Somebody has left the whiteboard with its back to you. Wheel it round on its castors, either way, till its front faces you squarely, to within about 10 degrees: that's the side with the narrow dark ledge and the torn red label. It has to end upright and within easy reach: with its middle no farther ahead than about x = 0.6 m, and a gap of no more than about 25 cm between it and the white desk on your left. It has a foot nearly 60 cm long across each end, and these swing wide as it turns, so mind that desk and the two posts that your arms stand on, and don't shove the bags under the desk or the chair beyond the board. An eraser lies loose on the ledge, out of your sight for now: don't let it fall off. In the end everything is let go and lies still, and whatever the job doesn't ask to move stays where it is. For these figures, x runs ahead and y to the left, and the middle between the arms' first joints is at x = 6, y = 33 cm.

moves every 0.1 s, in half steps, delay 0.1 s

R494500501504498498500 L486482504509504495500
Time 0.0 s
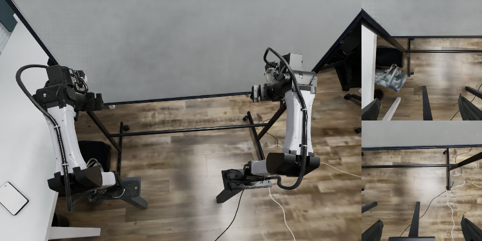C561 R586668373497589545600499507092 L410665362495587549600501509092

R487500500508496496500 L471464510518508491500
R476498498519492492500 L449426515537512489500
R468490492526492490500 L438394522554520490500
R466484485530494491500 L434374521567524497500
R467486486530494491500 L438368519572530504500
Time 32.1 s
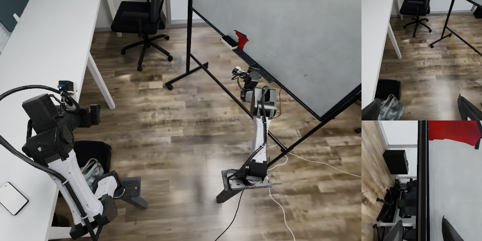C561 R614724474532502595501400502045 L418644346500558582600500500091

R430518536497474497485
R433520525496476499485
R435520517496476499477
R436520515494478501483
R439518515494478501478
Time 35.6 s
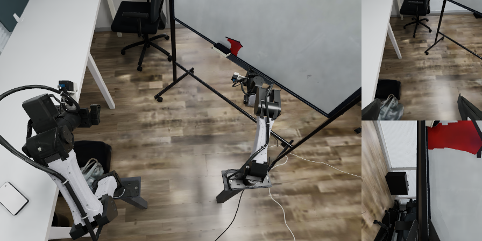C561 R607724467507501600502400501008 L418644346500558582600500500091

R176508224497312497492
R180508227497314497492
R183508230497316497492
R176508214497310497492
R181508217497312497492
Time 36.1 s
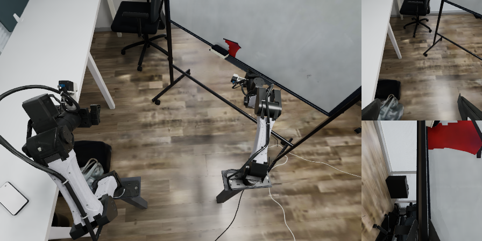C561 R605724465502501600502400501008 L418644346500558582600500500091

R184506220497314497492
R188506224497316497492
R181506207497310497492
R186506211497312497492
R189506214497314497492
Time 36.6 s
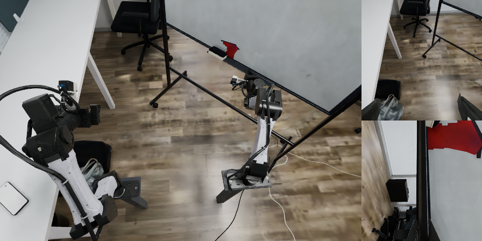C561 R602724463498501600502400501009 L418644346500558582600500500091

R191506218497316497492
R186506201498310499492
R188506205498312499492
R191506208498314499492
R196506212498316499492
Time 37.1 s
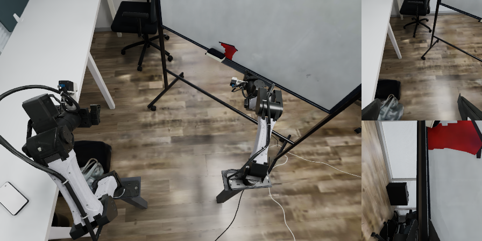C561 R600724461493501600502400501009 L418644346500558582600500500091

R199506214498318499492
R191506198498312499492
R196506202498314499492
R198506206497316500492
R201504208497318500492
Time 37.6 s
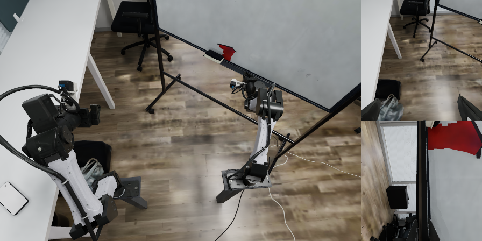C561 R599724459489501599502400501009 L418644346500558582600500500091

R194504192497312500492
R198504196497314500492
R201504198497316500492
R203504202497318500492
R206504205497318500492
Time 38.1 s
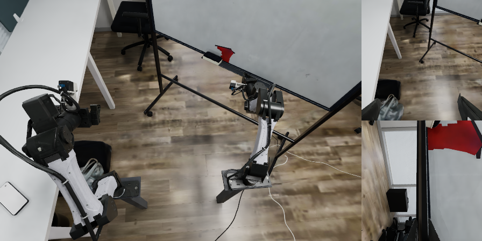C561 R597724457486501599502400501009 L418644346500558582600500500091

R201504190497314500492
R204504192497316500492
R205504196497316500492
R209504199497318500492
R203504184497312500492
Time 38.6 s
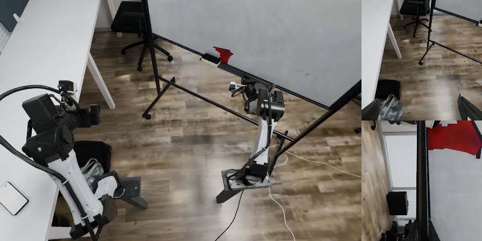C561 R595724455482501598501400501009 L418644346500558582600500500091

R206504186497314500492
R208504190497316500492
R211504193497318500492
R214504196497320500492
R210502185497314500492
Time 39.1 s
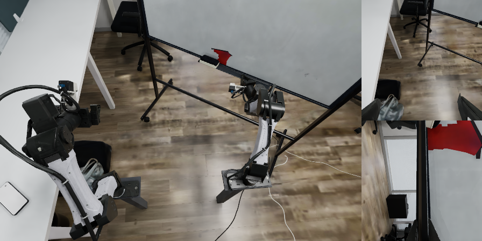C561 R593724453479501598501400501009 L418644346500558582600500500091

R213504187497316500492
R216502190497318500492
R218502194497320500492
R214502180497314500492
R216502184497316500492
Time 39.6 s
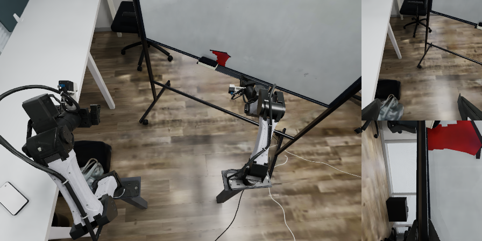C561 R592724452475501597501400501009 L418644346500558582600500500091

R219502187497318500492
R222502189497318500492
R217502180497316500492
R220502182497316500492
R223502185497318500492
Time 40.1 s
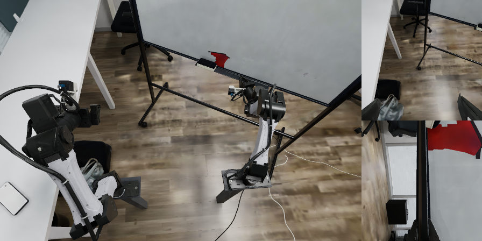C561 R590724450473501596501400501009 L418644346500558582600500500091

R223502187497320500492
R221502178497316500492
R224502180497316500492
R225502182497318500492
R227502186497320500492
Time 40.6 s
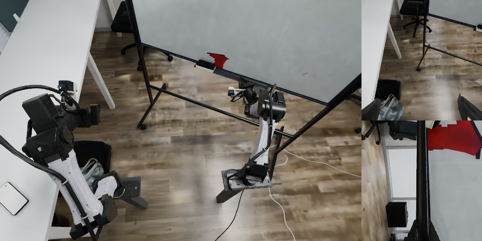C561 R589724448470501595501400501009 L418644346500558582600500500091

R225502179497316500492
R227502180497318500492
R230502183497320500492
R228502176497316500492
R229502177497318500492
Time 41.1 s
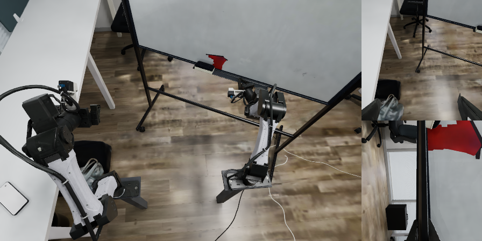C561 R587724447467501594501400501009 L418644346500558582600500500091

R231502181497320500492
R229500177497318500492
R232502179497318500492
R234500181497320500492
R232500177497318500492
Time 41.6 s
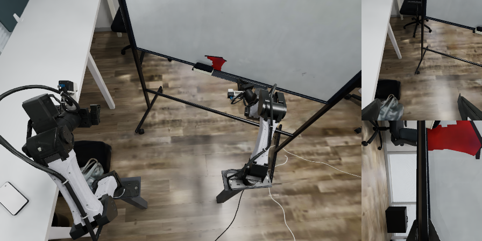C561 R586724445465501594501400501009 L418644346500558582600500500091

R235500179497320500492
R235500176497318500492
R235500176497318500492
R236500178497320500492
R238500179497320500492
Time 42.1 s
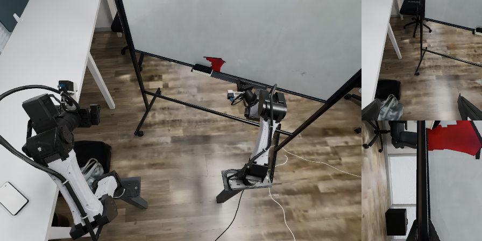C561 R585724444463501593501400501009 L418644346500558582600500500091

R239500180497320500492
R241500181497322500492
R241500184497322500492
R244500187497324500492
R246500188497324500492
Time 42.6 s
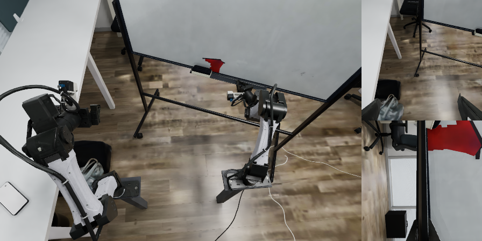C561 R584724443461501592501400502009 L418644346500558582600500500091

R247500189497326500492
R249500193497326500492
R251500195497328500492
R252500196497328500492
R254500200497330500492
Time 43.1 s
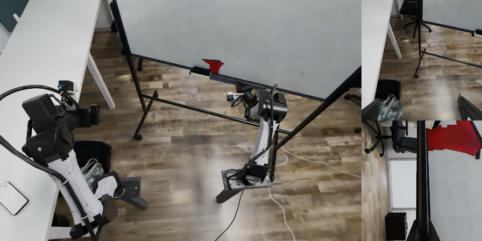C561 R583724441459501591501400502009 L418644346500558582600500500091

R256500201497330500492
R257500202497332500492
R259500204497332500492
R261500208497334500492
R262500209497334500492
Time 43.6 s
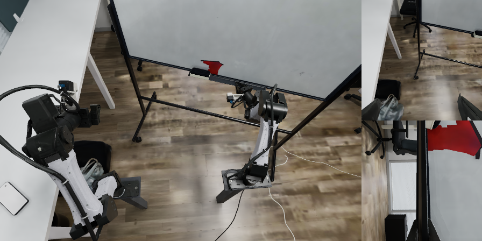C561 R582724440457501590501400502009 L418644346500558582600500500091

R264500210497336500492
R264500213497336500492
R266500214497338500492
R269500217497338500492
R269500220497340500492
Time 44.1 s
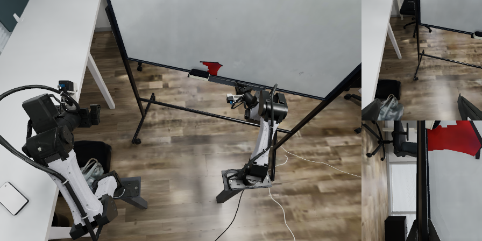C561 R581724439455501589501400502009 L418644346500558582600500500091

R271500221497340500492
R272500222497340500492
R272500225497342500492
R276500228497342500492
R277500229497344500492
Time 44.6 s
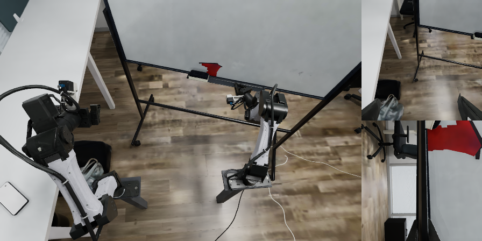C561 R580724437453501588501400502009 L418644346500558582600500500091

R277500232497344500492
R279500233497346500492
R282500235497346500492
R282500238497348500492
R284500239497348500492
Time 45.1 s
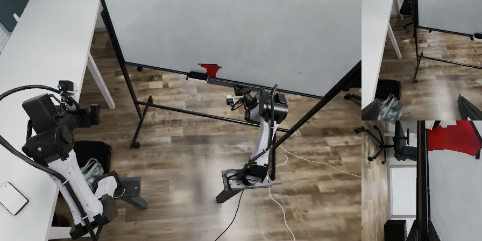C561 R579724436451501587501400502009 L418644346500558582600500500091

R285500241497350500492
R287498242497350500492
R289498246497350500492
R290498247497352500492
R291498250497352500492
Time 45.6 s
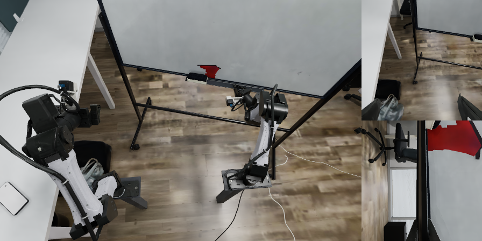C561 R578724435450501586501400502009 L418644346500558582600500500091

R292498251499354502492
R294498253499354502492
R294498255499356502492
R297498258499356502492
R299498259499358502492
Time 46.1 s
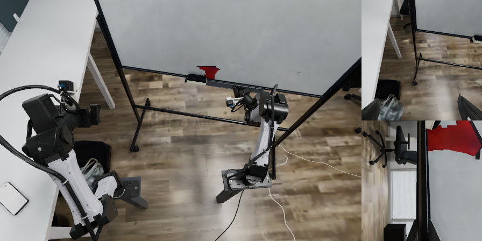C561 R577724434448501585501400502009 L418644346500558582600500500091

R299498262499358502492
R301498263499358502492
R304498266499360502492
R304498269499360502492
R306498270499362502492
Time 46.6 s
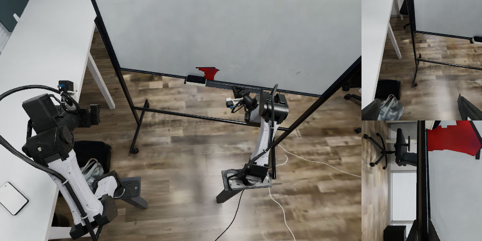C561 R576724432446501584501400502009 L418644346500558582600500500091

R307498271499362502492
R307498274499364502492
R310498277499364502492
R311498279499366502492
R312498281499366502492
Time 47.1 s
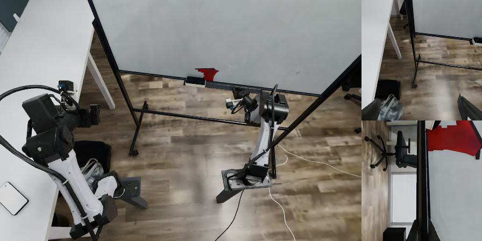C561 R576724431445501583501400502009 L418644346500558582600500500091

R314498282499366502492
R314498285499368502492
R316498286499368502492
R319498288499370502492
R319498291499370502492
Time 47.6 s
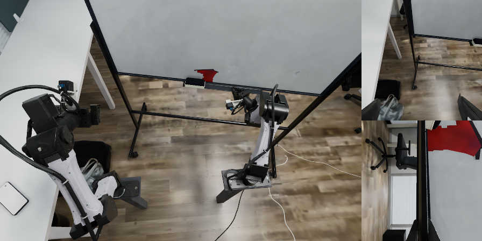C561 R575724430443501582501400502009 L418644346500558582600500500091

R321498293499370502492
R321498295499372502492
R323498297499372502492
R324498298499374502492
R324498301499374502492
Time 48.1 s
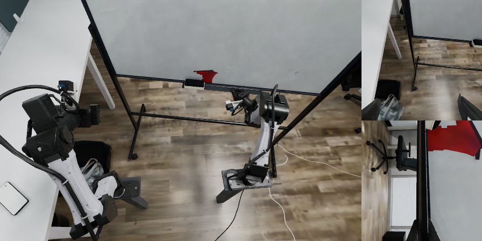C561 R574724429442501581501400502009 L418644346500558582600500500091

R327498303499374502492
R328498306499376502492
R329498307499376502492
R331498309499378502492
R331498311499378502492
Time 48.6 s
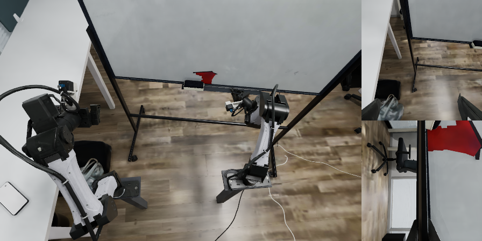C561 R573724427440501580501400502009 L418644346500558582600500500091

R333498313497380500492
R334498314499380502492
R335498317499380502492
R338498319499382502492
R338498322499382502492
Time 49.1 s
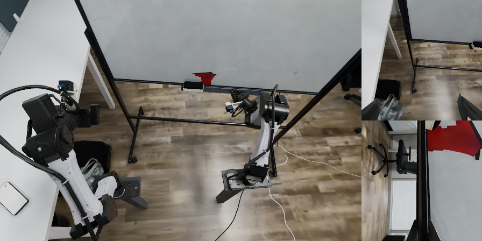C561 R572724426439501579501400502009 L418644346500558582600500500091

R339498323499384502492
R341498325497384500492
R341498327499384502492
R343498329499386502492
R344498330499386502492
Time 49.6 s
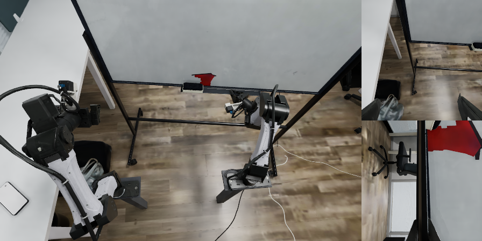C561 R572724425438501578501400502009 L418644346500558582600500500091

R345498333499386502492
R346498334499388502492
R347498337499388502492
R348498338497390500492
R350498339499390502492
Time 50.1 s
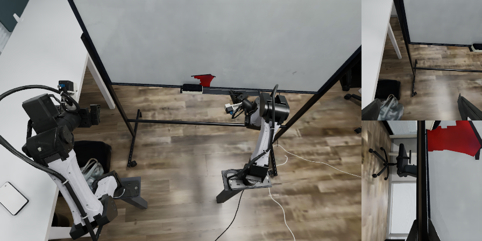C561 R571724424436501577501400502009 L418644346500558582600500500091

R350498342499390502492
R353498345499392502492
R353498347499392502492
R355498349499394502492
R355498352499394502492
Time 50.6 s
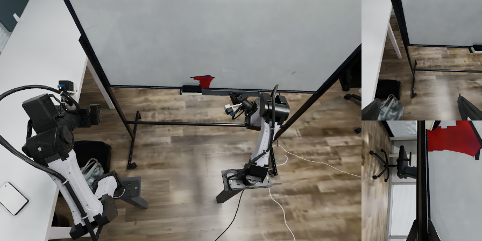C561 R570724422435501576501400502009 L418644346500558582600500500091

R357498353497396500492
R359498357497396500492
R360496358499396502492
R360496361500398503492
R362496362500398503492
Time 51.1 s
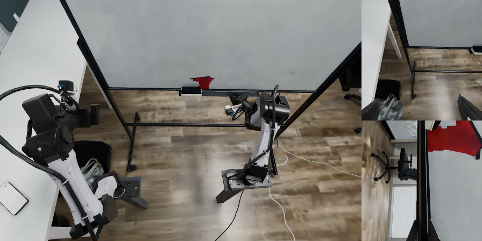C561 R569724421433502575501400503008 L418644346500558582600500500091

R364498363499400502492
R364498366499400502492
R365496368500402503492
R365496368500402503492
R367498369499402502492
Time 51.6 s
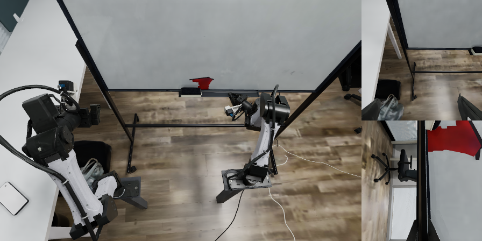C561 R569724420433502574501400503008 L418644346500558582600500500091

R367498369499402502492
R367496369500402503492
R367496369499402502492
R396498400499424502540
R423500430499446502540
R466502475496482502531
R518506525494522501508
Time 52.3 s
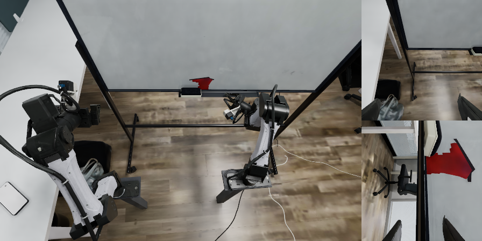C561 R563724415422501562500400502049 L418644346500558582600500500091

R527502496481522498500
R527496457468514498500
R519458423474508494537
R507426415486502491537
R500416418492504491517
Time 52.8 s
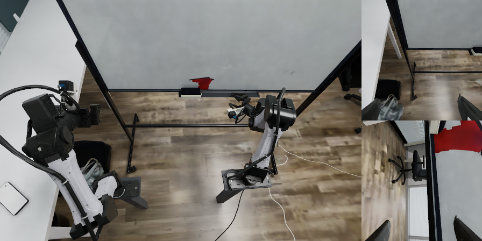C561 R572725412434516574502403523082 L418644346500558582600500500091

R495420421492506491500
R490426430495504493500
R488430439497502495500
R482460452
R477484465500492500500
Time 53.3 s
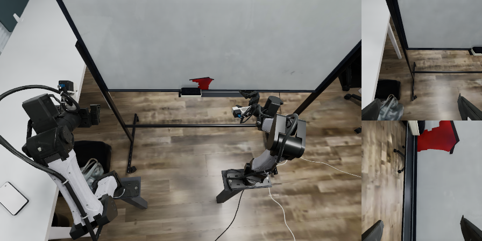C561 R576709402444525579499405530090 L418644346500558582600500500091

R471506472497488503500
R470512470496488505500
R470512470496486505500
R468510469495486506500
R469508472496486505500
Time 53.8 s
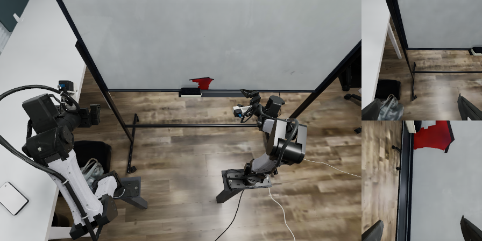C561 R577708402446525580498404529090 L418644346500558582600500500091

R467508471496486505500
R467508471498486506500
R467508471498486506500
R467508471497486507500
R467506474495486506500
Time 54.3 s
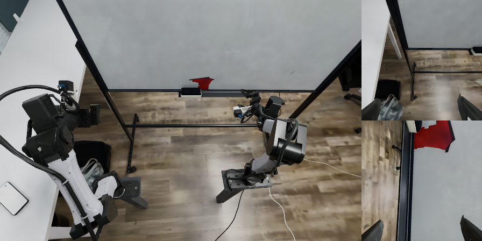C561 R577708401447525581498404529090 L418644346500558582600500500091

R467506474495486506500
R467506474498486506500
R467502474498486506500
R467504474498486506500
R467504474498486506500
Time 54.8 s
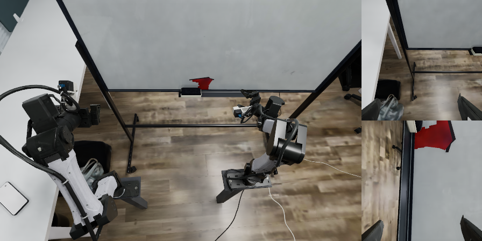C561 R577708401447526581498404529090 L418644346500558582600500500091

R467504474498486506500
R467504474498486506500
R467504474498486506500
R467506474498486506500
R468500476498486506500
R475496483499488504500
R479494485500488503500
